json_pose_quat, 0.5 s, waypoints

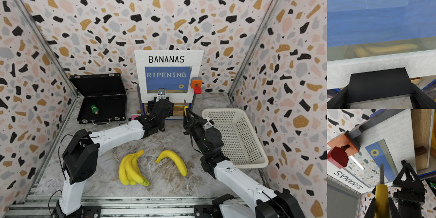R 358 -175 270, 94 34 8, -7 41 -91, 19. L 469 -61 212, 94 -9 -33, -10 -99 -2, 82. Camera -60 -57 795, 64 -2 -77, -1 -100 1
{"right": {"position": [0.358, -0.175, 0.270], "rotation": [0.677, -0.460, 0.496, -0.289], "gripper": 0.019}, "left": {"position": [0.469, -0.061, 0.212], "rotation": [0.022, 0.813, -0.046, 0.580], "gripper": 0.082}}

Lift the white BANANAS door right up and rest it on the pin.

{"right": {"position": [0.372, -0.167, 0.288], "rotation": [0.694, -0.445, 0.483, -0.296], "gripper": 0.000}, "left": {"position": [0.472, -0.062, 0.270], "rotation": [0.023, 0.781, -0.042, 0.622], "gripper": 0.041}}
